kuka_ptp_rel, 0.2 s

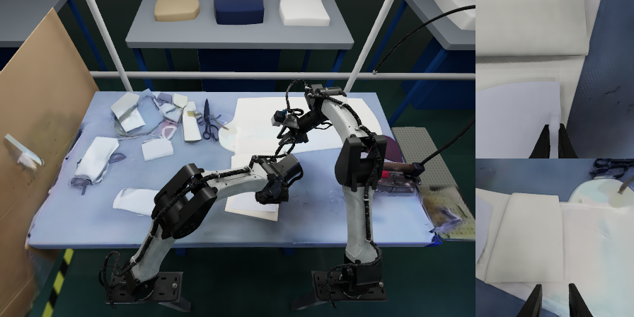R joints 7 142 132 -79 -42 -86, 469 -133 104, -5 67 -74, 100 6 -2, 26. L joints -57 125 94 -42 -1 -52, 270 -100 27, 17 -23 -96, -10 -97 21, 8. Camera -105 40 825, 56 -2 -83, -1 -100 1

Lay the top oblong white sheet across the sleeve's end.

R: GRIP(26.1)
L: GRIP(0.0)
